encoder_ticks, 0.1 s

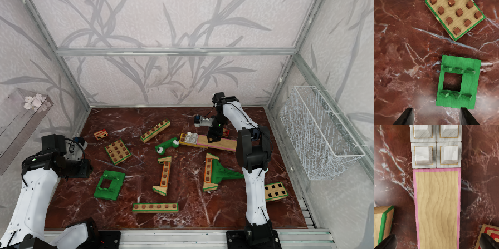R joints 11 133 117 -69 -13 -66, 461 -178 89, 7 25 -97, 97 -22 1, 82. L joints 17 60 53 -60 7 16, 229 355 172, 42 1 -91, 0 -100 -1, 47. Camera -130 -57 876, 64 0 -77, 0 -100 -1
2169,3556,3383,1268,1900,1303,82,2243,2726,2652,1368,2123,2227,47

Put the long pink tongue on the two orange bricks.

2173,3565,3368,1289,1897,1304,82,2243,2726,2652,1368,2123,2227,47
